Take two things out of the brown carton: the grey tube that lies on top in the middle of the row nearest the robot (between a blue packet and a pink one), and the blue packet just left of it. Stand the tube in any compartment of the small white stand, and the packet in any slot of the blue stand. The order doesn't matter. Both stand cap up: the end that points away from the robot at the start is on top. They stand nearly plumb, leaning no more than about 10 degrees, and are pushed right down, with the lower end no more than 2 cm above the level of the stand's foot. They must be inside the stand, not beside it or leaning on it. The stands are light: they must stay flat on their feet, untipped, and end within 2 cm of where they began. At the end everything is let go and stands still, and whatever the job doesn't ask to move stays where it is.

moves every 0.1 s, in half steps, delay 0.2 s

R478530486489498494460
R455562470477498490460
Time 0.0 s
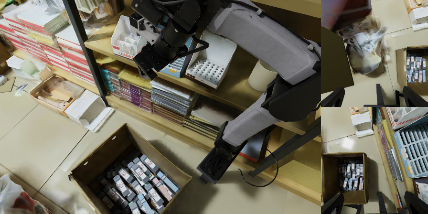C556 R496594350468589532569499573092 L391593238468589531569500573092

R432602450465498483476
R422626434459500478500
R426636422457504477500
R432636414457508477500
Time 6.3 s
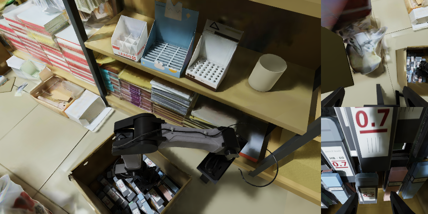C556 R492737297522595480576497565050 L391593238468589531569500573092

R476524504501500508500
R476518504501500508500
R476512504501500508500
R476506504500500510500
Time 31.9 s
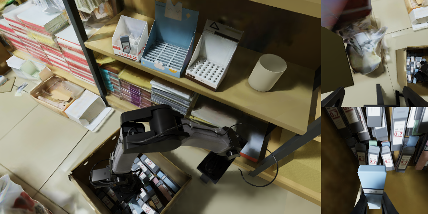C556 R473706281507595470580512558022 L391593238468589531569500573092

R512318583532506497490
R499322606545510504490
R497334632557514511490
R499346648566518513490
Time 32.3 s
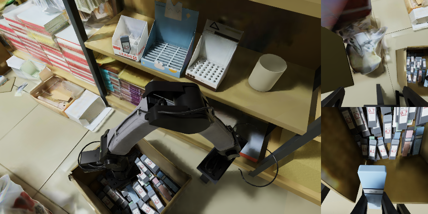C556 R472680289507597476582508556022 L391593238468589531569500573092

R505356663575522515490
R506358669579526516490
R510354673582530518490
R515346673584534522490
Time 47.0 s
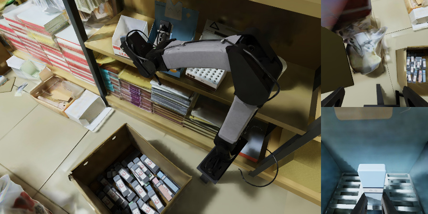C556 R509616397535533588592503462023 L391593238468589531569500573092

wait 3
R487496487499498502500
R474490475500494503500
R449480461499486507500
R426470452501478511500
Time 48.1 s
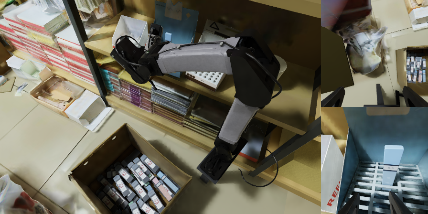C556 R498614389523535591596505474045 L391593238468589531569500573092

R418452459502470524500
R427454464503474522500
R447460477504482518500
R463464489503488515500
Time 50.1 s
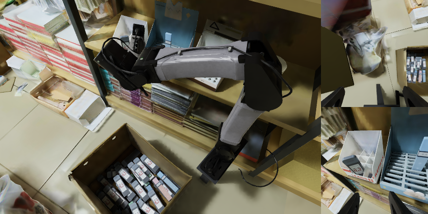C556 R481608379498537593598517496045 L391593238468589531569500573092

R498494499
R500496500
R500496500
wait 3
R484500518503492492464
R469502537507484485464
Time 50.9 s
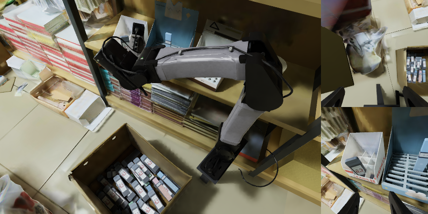C556 R481607379497536593598519496045 L391593238468589531569500573092

R471506538507484485481
R470518542506484482500
R468532541504484478500
R467542540504482475500
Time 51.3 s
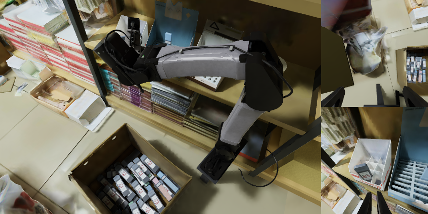C556 R477603382492532594599517503010 L391593238468589531569500573092

R466548537502484474500
R475550526499488479500
R477546523499490482500
R481544521498490483500
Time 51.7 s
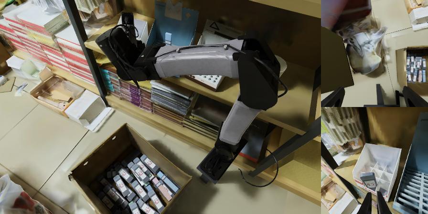C556 R474602387488528595599510510010 L391593238468589531569500573092

R482546524498490486500
R480548525497492485500
R480550525497492485500
R480550522497492485500
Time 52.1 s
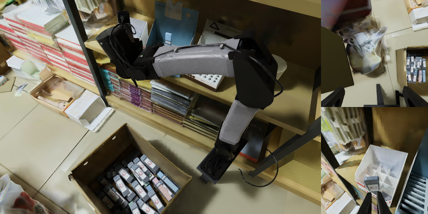C556 R471602389485527595599506514010 L391593238468589531569500573092

R482544519497492488500
R486540515497494490500
R490540513496496492500
R491542511495498494500
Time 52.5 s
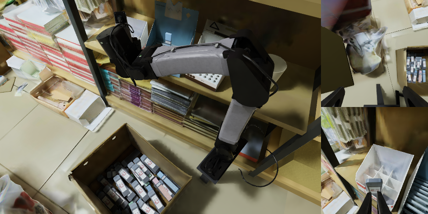C556 R470603391483527595599502517010 L391593238468589531569500573092

R494544511495498494500
R494544511495498494500
R494544511495498494500
R494544511495500494500
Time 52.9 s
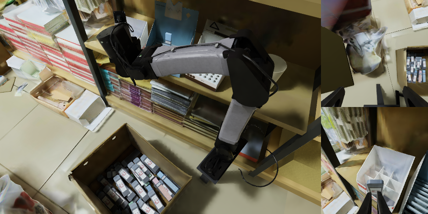C556 R469602391483526595598501518010 L391593238468589531569500573092

R494546511495500494500
R494546511495500494500
R494546511495500494500
R494546511493500492500
R495546509493500492500
R497540508495498494500
R498530506495498496500
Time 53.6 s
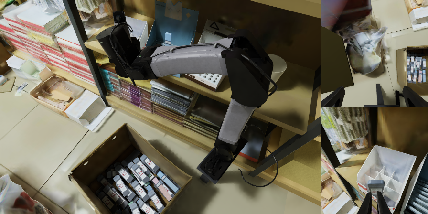C556 R469604391483527595598501518010 L391593238468589531569500573092

R499530507
R501530506496500495500
R501530506
R499530504
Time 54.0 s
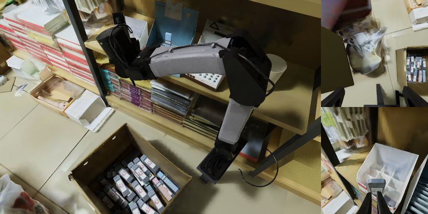C556 R469604392482527595598501518010 L391593238468589531569500573092

R499530504
R499530504
R499530504
R499530504
R502528504
R502520504
R500508503
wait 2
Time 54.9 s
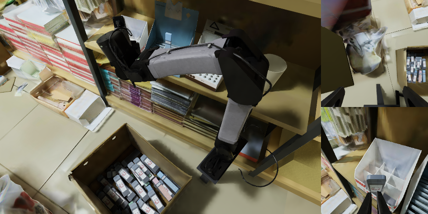C556 R469608392484529594598498518010 L391593238468589531569500573092

hold
R498502506
R497502513
R498502519
R497498520
R495494519
R492488517
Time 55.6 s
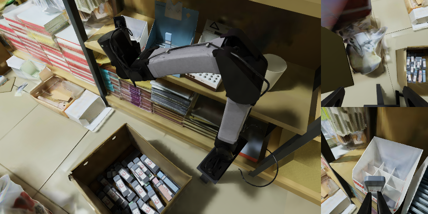C556 R469609394484530594598498517010 L391593238468589531569500573092

R491486518
R491482518
R490480520502498507500
R488476521502498507500
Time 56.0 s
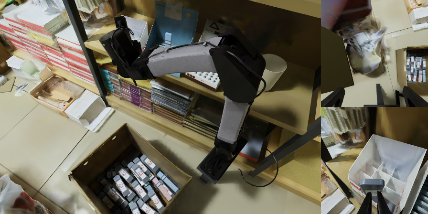C556 R470611396485531594598496517010 L391593238468589531569500573092

R486472517504498508500
R488472516504498508500
R488472516504498508500
R489472517504498505500
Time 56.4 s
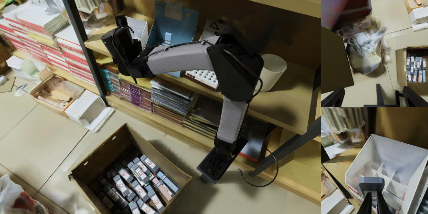C556 R470612399485531594598496517010 L391593238468589531569500573092

R489472517504498505500
R489474511504498505500
R488474509505498506500
R488474506504500508500
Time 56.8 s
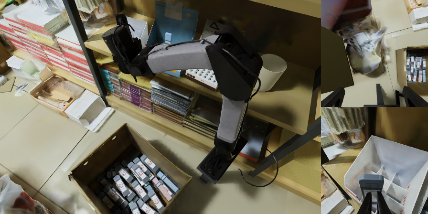C556 R470612400484531594598496518010 L391593238468589531569500573092

R491474505504500508500
R491474505502500507500
R491474505502500507500
R491474505502500507500
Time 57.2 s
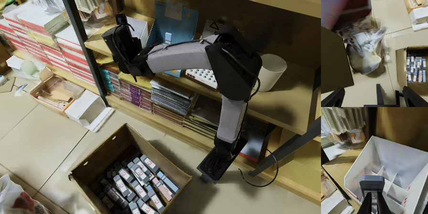C556 R469612401484531594598496518010 L391593238468589531569500573092

R492476504504500505500
R492478504504500505500
R493482502
R493484502
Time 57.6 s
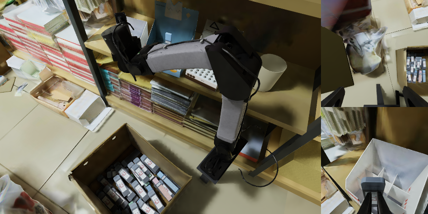C556 R469611401484530594598497518010 L391593238468589531569500573092

R495486504
R495484504
R495484504
R496484502
R496484502
R496484502
R493484502
R495484504
R496484502
R496486502
R496486502
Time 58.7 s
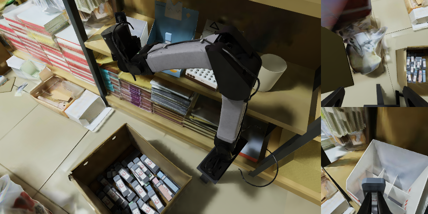C556 R469610401484530594598497518010 L391593238468589531569500573092

R496486502
R496486502
R496486502
R496488502
R497492500
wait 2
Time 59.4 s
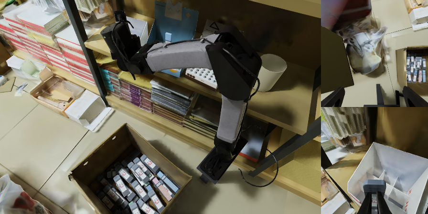C556 R468609401483529594598499518010 L391593238468589531569500573092

hold
R503496477500500500536
R507492455500500500536
R517488429500500500519
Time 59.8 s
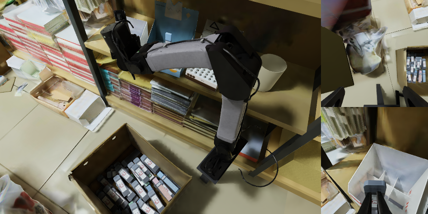C556 R468609401483529594598499518018 L391593238468589531569500573092

R527484407
R539482404
R546484414498508499500
R545498446498510496500
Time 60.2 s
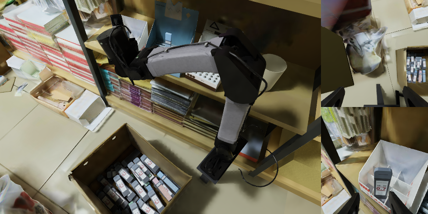C556 R466607392479528594598500522045 L391593238468589531569500573092

R542512469496512492500
R538520487497510490500
R534518489497508490500
R530514488498506493500
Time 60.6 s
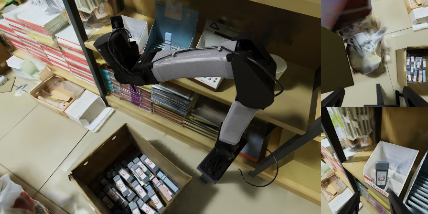C556 R468603385479527594598502521045 L391593238468589531569500573092

R530514488498506493500
R530514488498506493500
R530514488498506493500
R530514488498506493500
R530514488498506493500
R530514488498506493500
R530514488498506493500
R526510490498504493500
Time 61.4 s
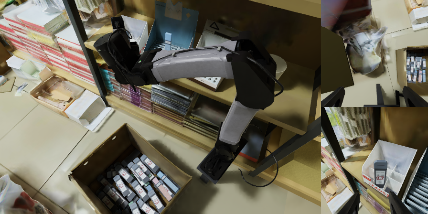C556 R468604385480528594598502520045 L391593238468589531569500573092

R520504490
R519502492
R517500491
R517500491
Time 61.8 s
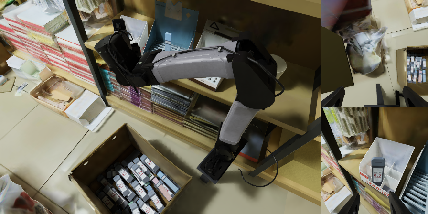C556 R470605385482529594598500519045 L391593238468589531569500573092

R517500491
R517500491
R517500491
R517500491
R517500491
R516500492
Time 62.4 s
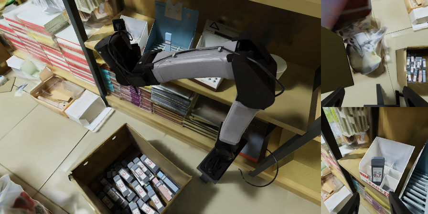C556 R470605384482529594598499519045 L391593238468589531569500573092

R511500496
R507504498
R505506496
R505504496
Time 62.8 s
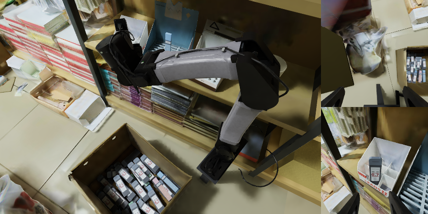C556 R471605384482529594598500519045 L391593238468589531569500573092

R505504496
R504504498
R504504498
R504504498
R504504498
R504504498
R504504498
R504504498
R504504498
R504504498
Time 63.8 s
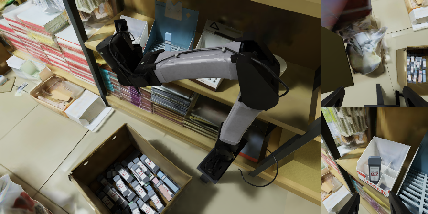C556 R471605384483529594598499518045 L391593238468589531569500573092

done
